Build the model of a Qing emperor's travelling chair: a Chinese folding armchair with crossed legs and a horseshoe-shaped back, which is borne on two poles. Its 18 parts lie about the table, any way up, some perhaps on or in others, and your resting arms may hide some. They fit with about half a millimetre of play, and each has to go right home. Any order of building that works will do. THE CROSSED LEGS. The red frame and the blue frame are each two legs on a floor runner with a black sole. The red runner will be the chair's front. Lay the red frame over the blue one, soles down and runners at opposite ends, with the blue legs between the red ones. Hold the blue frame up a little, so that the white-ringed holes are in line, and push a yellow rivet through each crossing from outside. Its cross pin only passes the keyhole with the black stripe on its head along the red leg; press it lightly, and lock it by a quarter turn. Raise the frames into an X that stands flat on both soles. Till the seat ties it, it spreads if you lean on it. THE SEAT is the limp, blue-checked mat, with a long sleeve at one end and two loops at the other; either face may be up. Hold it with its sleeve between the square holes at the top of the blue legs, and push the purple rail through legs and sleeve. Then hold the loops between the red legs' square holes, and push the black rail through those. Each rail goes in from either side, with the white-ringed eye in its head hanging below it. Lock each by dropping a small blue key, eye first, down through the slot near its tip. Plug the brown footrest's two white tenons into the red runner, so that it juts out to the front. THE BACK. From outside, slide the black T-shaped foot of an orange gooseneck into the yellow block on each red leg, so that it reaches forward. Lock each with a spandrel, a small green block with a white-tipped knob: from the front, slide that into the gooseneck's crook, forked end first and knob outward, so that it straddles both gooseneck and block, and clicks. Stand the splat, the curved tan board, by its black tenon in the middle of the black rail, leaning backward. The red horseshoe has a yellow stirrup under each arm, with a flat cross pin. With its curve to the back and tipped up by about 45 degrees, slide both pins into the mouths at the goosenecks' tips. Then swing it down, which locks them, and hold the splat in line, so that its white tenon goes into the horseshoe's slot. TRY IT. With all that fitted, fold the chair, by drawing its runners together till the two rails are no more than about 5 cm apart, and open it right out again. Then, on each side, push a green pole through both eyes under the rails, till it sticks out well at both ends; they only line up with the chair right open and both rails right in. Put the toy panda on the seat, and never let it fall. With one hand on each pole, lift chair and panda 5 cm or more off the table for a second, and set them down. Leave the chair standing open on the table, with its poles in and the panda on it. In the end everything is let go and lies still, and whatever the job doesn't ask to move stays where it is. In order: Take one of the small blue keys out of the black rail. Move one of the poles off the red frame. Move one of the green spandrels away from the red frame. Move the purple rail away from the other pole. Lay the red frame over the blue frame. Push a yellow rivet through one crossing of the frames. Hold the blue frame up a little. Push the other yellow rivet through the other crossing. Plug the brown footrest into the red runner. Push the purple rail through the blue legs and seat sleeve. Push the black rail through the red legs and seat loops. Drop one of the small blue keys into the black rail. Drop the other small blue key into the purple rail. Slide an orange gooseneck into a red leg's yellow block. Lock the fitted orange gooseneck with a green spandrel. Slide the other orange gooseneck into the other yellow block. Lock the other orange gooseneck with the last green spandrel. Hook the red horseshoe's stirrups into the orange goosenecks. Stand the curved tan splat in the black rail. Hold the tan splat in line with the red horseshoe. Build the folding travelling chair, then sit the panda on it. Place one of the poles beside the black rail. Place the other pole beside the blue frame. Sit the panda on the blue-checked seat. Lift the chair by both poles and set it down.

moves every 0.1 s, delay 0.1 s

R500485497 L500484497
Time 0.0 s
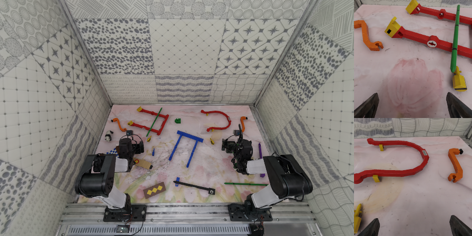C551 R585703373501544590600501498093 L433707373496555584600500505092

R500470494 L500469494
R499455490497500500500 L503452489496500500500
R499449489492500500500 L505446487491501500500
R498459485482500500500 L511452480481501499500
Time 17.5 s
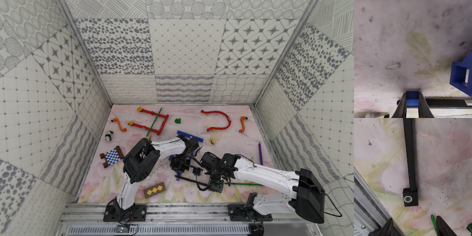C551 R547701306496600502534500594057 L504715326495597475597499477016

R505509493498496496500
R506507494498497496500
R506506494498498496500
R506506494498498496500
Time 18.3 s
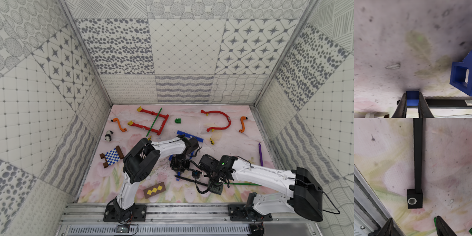C551 R547703304498600500531501595057 L504715326495597475597499477016

R504501499
R503500499
hold
hold
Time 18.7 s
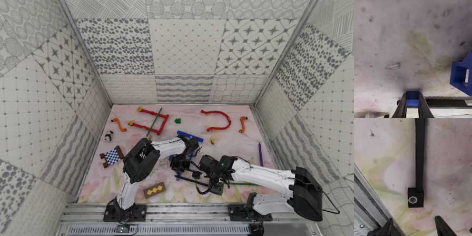C551 R547703304500600499530501595057 L504715326495597475597499477016

hold
R501509501
R502516502
R501520503
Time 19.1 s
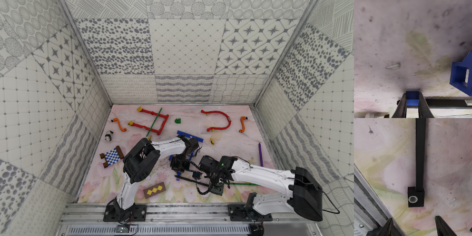C551 R548704303500600499530501595057 L504715326495597475597499477016

R498517505500500502500
R495512507501500504500
R495510507501500504486
R495509506501501503486
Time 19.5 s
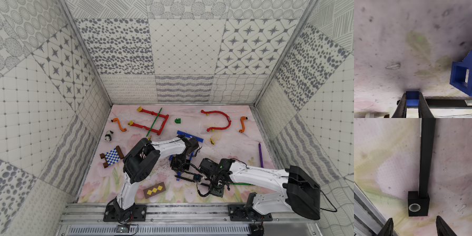C551 R550710303502600498529501596054 L504715326495597475597499477016

R495509505501501503492
R495510504
R496510504
R495508504
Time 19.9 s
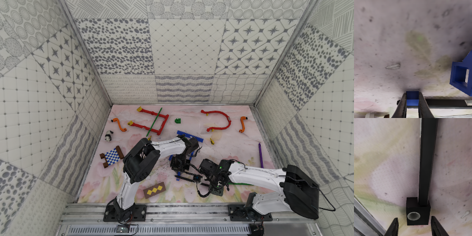C551 R550713303501600499529501596043 L504715326495597475597499477016

R495505505
R495502505
R496501504
R497501503
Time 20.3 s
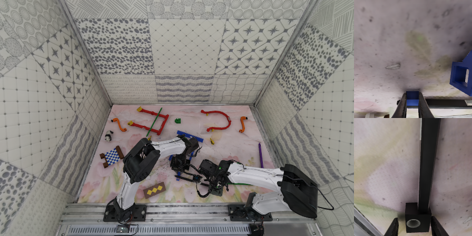C551 R549714303501600499529501596043 L504715326495597475597499477016

R497501503
R498501502
hold
hold
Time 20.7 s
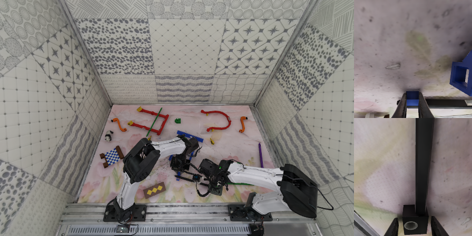C551 R549714304500600500530500596043 L504715326495597475597499477016

hold
R500500499499500500460
R500500499499500500460
R500500499499500500474
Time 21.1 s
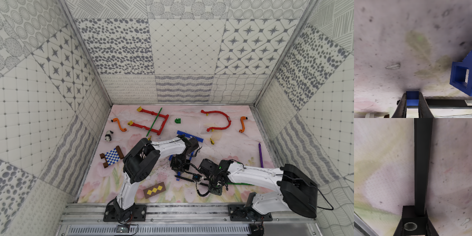C551 R549714304499600500530500596026 L504715326495597475597499477016

R500500499499500500474
R500500499500500500474
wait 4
L501500504
L503500509
L504500514
L505500518
L504500516
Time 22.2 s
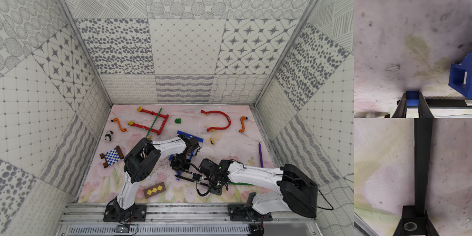C551 R549714304499600500531501595027 L504715326495596474597499476016

L503500517
L504500518
L504500520
R500500498 L505500522502497499490
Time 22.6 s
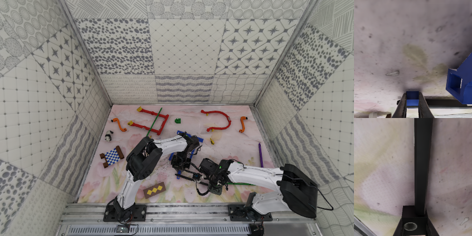C551 R549714305499600500532500595027 L505715328493596472597499475016

R501500498 L505500524503497499490
R501500497498497500490 L506500526504497499490
R500500497498497500490 L506500526505497498490
R500500496498496499490 L505500524505496498490
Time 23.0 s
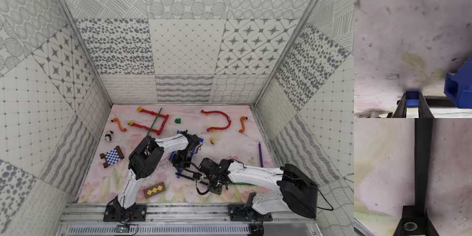C551 R549714305499600501534499594027 L505715329492595470596500473016

R500500496498496499490 L504500523506496498490
R500500495498496499490 L504500522506496498490
R500500496498496499490 L504500522506496498490
R500500496498496499490 L504500522506496498490
R500500496498496499490 L504500522506496498490
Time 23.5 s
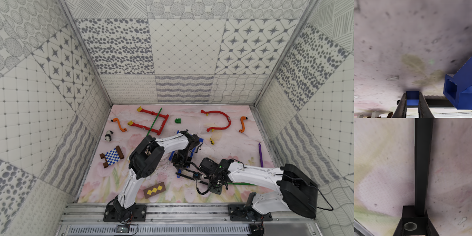C551 R549714306499600501534499594027 L505715329492595469596500473016

R500500495498496500490 L505500521506496498490
R501500495498496500490 L505500521506496498490
R501500495498497500490 L505500521506496498490
R501500495498497500490 L505500521506495498490
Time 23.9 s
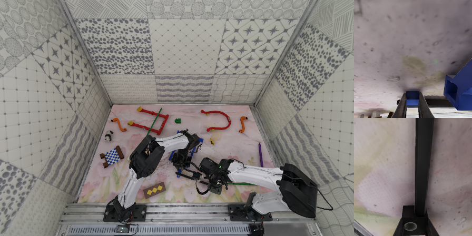C551 R549714306499600501534499594027 L505715330491595469596500473016

R501500495498497500490 L505500520506495498490
R501500495498497500490 L505500520507495498490
R501500495498497499490 L505500520507495498490
R501500495498497499490 L505500520507495498490
R501500495498497500490 L505500520507495498490
R501500495498497500490 L505500520507495498490
R501500495498497500490 L500500500500500500490
R501500495498497500490
R501500495498497500490
R501500495498497500490
R501500495498497500490 L500500501501501500490
R501500495498497500490 L501499502503503499490
R501500495498497500490 L501499503504504499490
R501500495498497500490 L502499503505505498490
R501500495498497499490 L502498504506507498490
R501500495498498499490 L503498504507508498490
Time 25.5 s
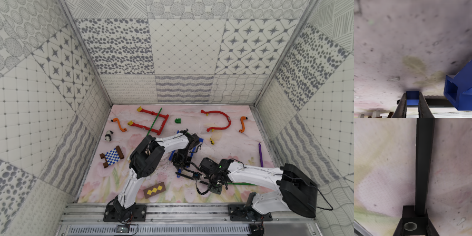C551 R549714306499600501533499594027 L505715329492594468596499473016

R501500495 L503498505507507498490
R501500496 L503498506507506498490
R501500496 L503498507507505498490
R502500496 L504498507507504498490
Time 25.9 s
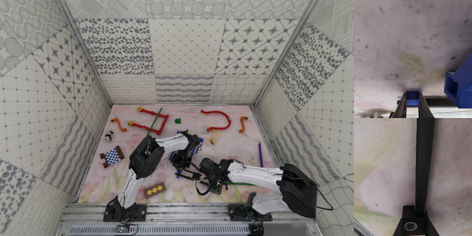C551 R549714306499600501531499595027 L505715329491595469595499470016

R502500496 L504498507507504498490
R502500497 L504498507506503498490
R503500505501506499490 L501498504503502499490
R501500514505511500490 L498499495
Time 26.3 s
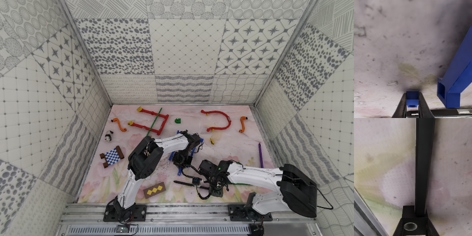C551 R549714301500600494520506598027 L507715333494597478594499466016

R500501516507512500490 L496499490495500502490
R500501515507511500490 L496499490495500502490
R499501514507510500490 L496499490495500502490
R499500514506510500490 L496499490495499502490
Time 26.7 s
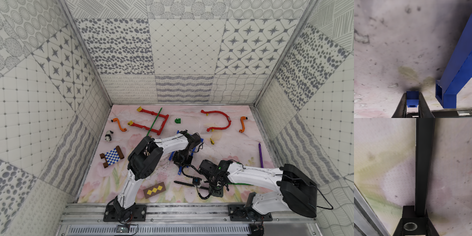C551 R549714301499600493522507597027 L507715333494598480594499466016

R499500513506508500490 L496499491495499502490
R499500512506505500490 L496499491495499502490
R498500511506504500490 L495499491496499502490
R498500509505503500490 L496499493496499502490
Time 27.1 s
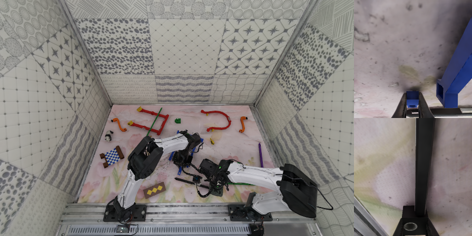C551 R549714302499600494527506596027 L507715333493598479594499466016

R496500501 L498500495497500501490
R496500498 L499500496
R496500498 L499500496
R497500498 L499500496
R497500498 L499500496
R498500498 L499500496
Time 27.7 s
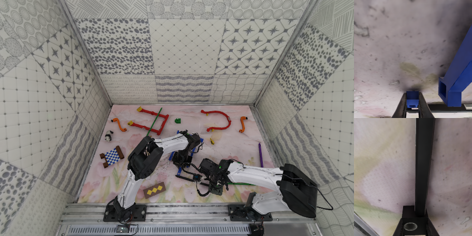C551 R550714304501600499529501596027 L506715332492597478594500466016

L499500497
L500500498
hold
hold
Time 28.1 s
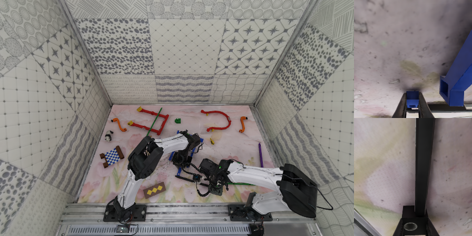C551 R549714304500600498529502596027 L506715332492597477594500466016

hold
L501497505
L501494510
L495482510
L487471510
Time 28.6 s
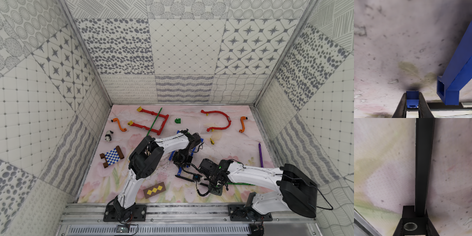C551 R549714304499600498531502595027 L506714332492597475594499466016

L478475511502492501490
R505500497499498498490 L472479513504485501490
R505500497498497498490 L467483517506480501490
R505500497498497498490 L467489522509476501490
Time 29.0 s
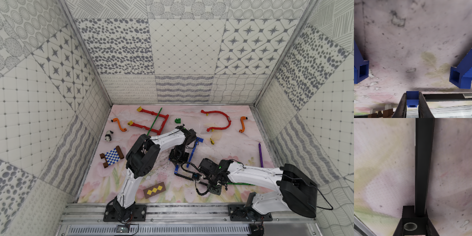C551 R548714305497600500532501595027 L502710334492595471596499471016

R503500497498497499490 L470493526511475500490
R500500498499497500490 L473494527512474500490
R498500499 L476495530513474500490
R498500500 L476495532514474500490
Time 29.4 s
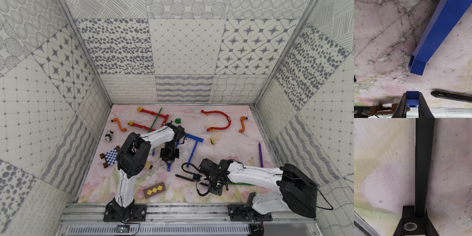C551 R549714304500600499531501595027 L488708337496595468600504499016

R498500500 L475496532514474500490
R498500500 L474496532514474501490
R498500500 L473495533514474501490
R498500501 L473496533514474501490
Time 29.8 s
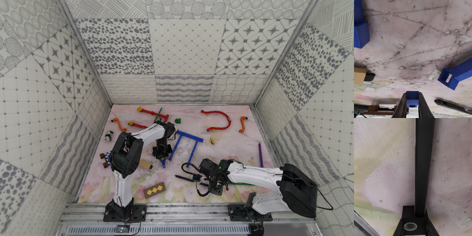C551 R549714304500600499530501596027 L479708342501596470597506525016

L471496533513474502490
L471496532513474502490
R498500500 L471496532513474503490
R498500500 L470496531513474503490
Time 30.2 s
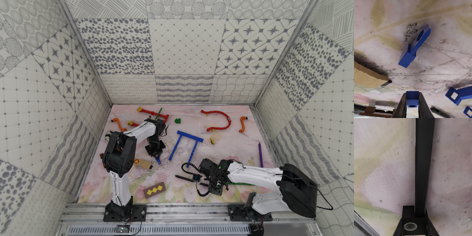C551 R549714304500600499530501596027 L470709347507596474586508550016

R498500501 L469495532513473503490
L468495532513473504490
L467495532513473504490
R498500500 L467495531512474505490
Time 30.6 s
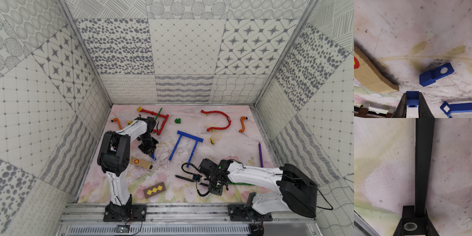C551 R549714304500600499530501596027 L462709351511597477572508569016

L466495531512474505490
L465494532512473505490
L465494533512473505490
L467494533512475506490
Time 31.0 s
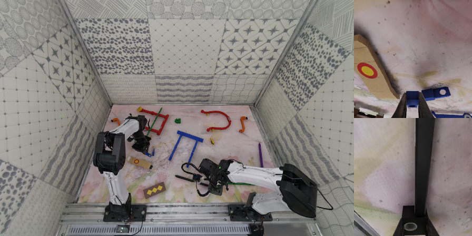C551 R549714304500600499530501596027 L452709355514597481552509585016

L474493531512481506490
L481500528512487505490
L486506524511491505490
L487510522510493505490
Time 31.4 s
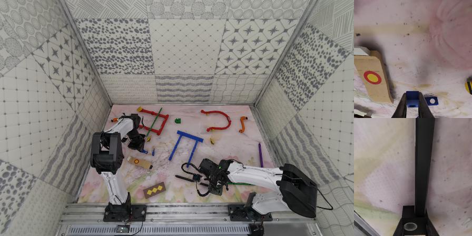C551 R549714304500600499530501596027 L445708359516598487533508594016

L487512519509494505490
L487513517508495505490
L487512516507495505490
L489511516507496505490
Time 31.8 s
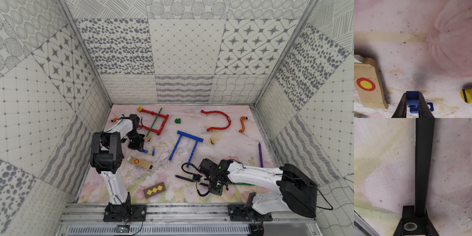C551 R549714304500600499530501596027 L444711360516598489529506596016

L490510515507497505490
L490510514507498505490
L490510514507498505490
L490508514507498505490
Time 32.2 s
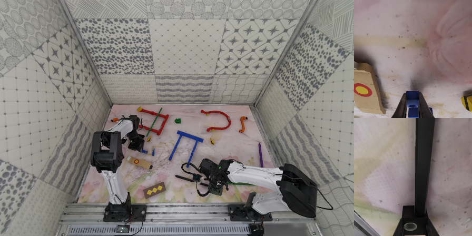C551 R549714304500600499530501596027 L444713361516598489527506596016

L490506514507498505490
L490504514507498505490
L490504514507498505490
L491503512506498505490
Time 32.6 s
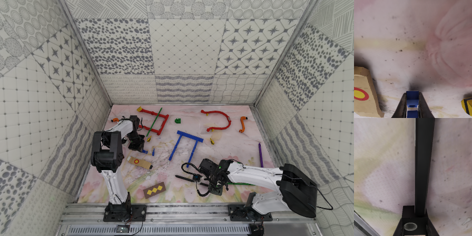C551 R549714304500600499530501596027 L444714361516598491527505596016

L493502510505499504490
L495500507504500503490
L497500504
L498499502
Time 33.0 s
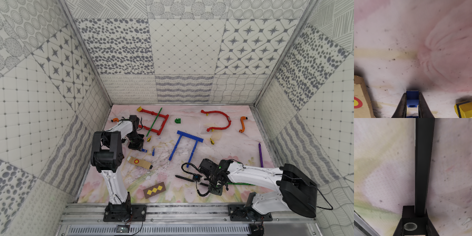C551 R549714304500600499530501595027 L442715364513599494526502597016

L498499502
L498499502
L498499502
L498499502
L498499502
L498499502
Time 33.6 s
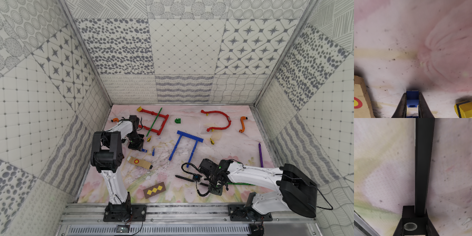C551 R549714304500600499530501595027 L442715364513599495526502597016

L498499502
hold
hold
hold
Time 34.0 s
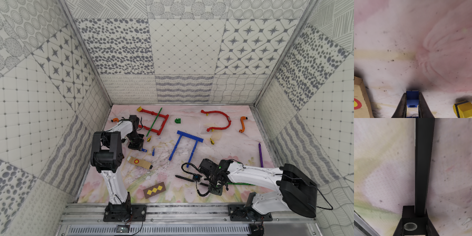C551 R549714304500600499530501595027 L442715364513599496526501597016

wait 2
R500492500 L500500499499500500516
R500485500 L500500499499500500516
R500477501 L499488500499500500514
R503473502 L502477498
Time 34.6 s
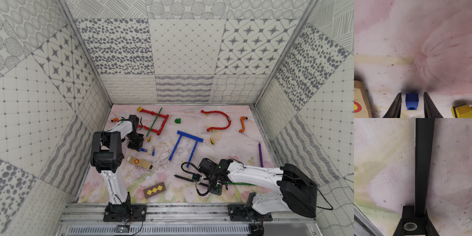C551 R548714304499600498530503595027 L441715365510599497526501597031

R504465507503496501490 L503470498498500497500
R503460513505491502490 L503467497498500497500
R502455518506487503490 L503467494498500496500
R505468513505489501490 L505476492497501496500
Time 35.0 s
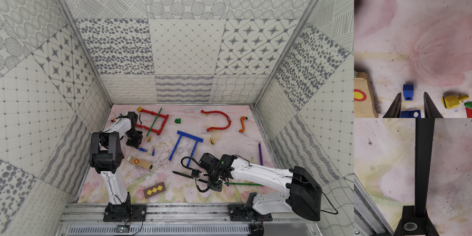C551 R545703307494600500527502596027 L439709367509600498525500597031

R506469512506487500490 L511479488498505494500
R506467511506486500490 L518481485499510491500
R503457517508484502490 L523479484500514488500
R501452521510483503490 L528478482501516486500
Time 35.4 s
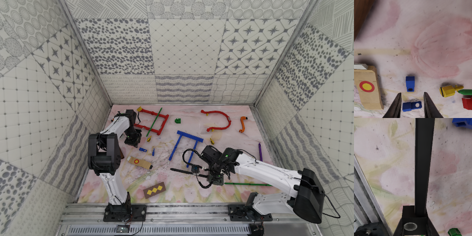C551 R544694312490599503517499599027 L439704366510600499528498596031

R502454520511482502490 L530480480501517485500
R503458518510482501490 L531482479500517484500
R503460519512481500490 L534480478501519483500
R502460522513480500490 L537478478502521482500
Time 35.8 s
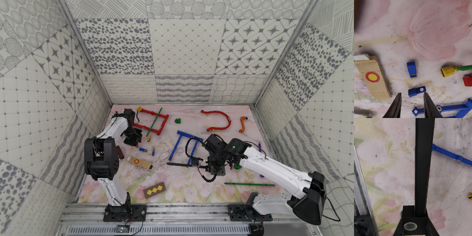C551 R541680319482598511503490599027 L442699363518598501541492591031

R502470518511484499490 L534481480501518484500
R501473521512483498490 L535479479502519483500
R500475524514481498490 L537478478503521482500
R498471529517479498490 L540475475504523481500
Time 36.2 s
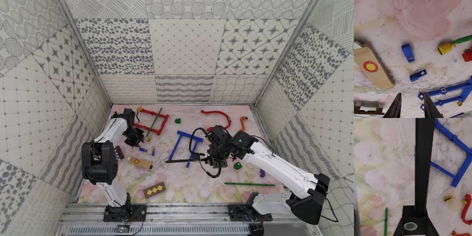C551 R540670325477596517488479597027 L448694360527596502554483583031

R496469532519479499490 L542472475505525480500
R494469534521479498490 L542472475506525479500
R493470535522479497490 L542472474506525479500
R496478526517484497490 L541472473506525478500
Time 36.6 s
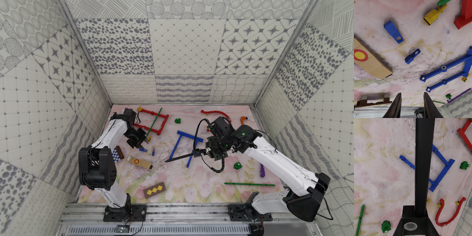C551 R537663334472592526470466589027 L456687356539592502567470568031

R500485517512490497490 L542470474507525478500
R504490509508495497490 L541470474507524478500
R504492507506498498490 L541470474508524478500
R504492506506500498490 L541469473508524477500
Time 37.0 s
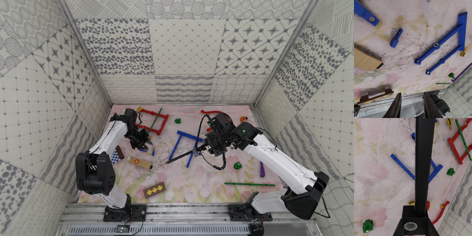C551 R536660338469590530461459582027 L464681351551586500575455549031

R504493506506501499490 L540469473509524477500
R504493505505501499490 L540468473509523477500
R503494504504501499490 L540467473509523477500
R503495501 L539466474510523476500
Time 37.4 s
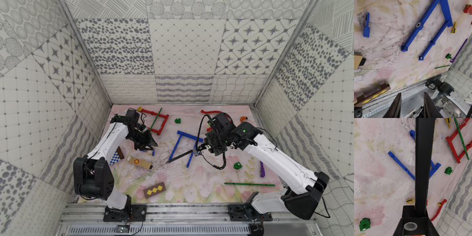C551 R536659339471590533460457581027 L472675346562578497576441527031

R502496500 L539466474510522476500
R501498499 L538465474511522475500
L538464473511521475500
L537464474511521475500
